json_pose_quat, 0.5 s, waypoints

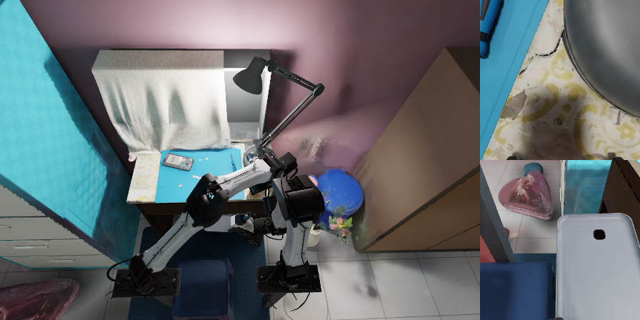R 171 -45 -6, 1 91 -41, 100 -1 0, 1. L 350 -150 24, 33 17 -93, 43 -90 -1, 62. Camera -168 -46 977, 55 -3 -83, -3 -100 2
{"right": {"position": [0.171, -0.045, -0.006], "rotation": [0.380, -0.596, -0.592, -0.386], "gripper": 0.001}, "left": {"position": [0.350, -0.150, 0.024], "rotation": [0.045, -0.958, -0.217, -0.183], "gripper": 0.062}}

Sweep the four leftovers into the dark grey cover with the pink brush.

{"right": {"position": [0.187, -0.025, -0.007], "rotation": [0.384, -0.586, -0.615, -0.361], "gripper": 0.000}, "left": {"position": [0.382, -0.081, 0.068], "rotation": [0.005, -0.975, -0.068, -0.210], "gripper": 0.022}}
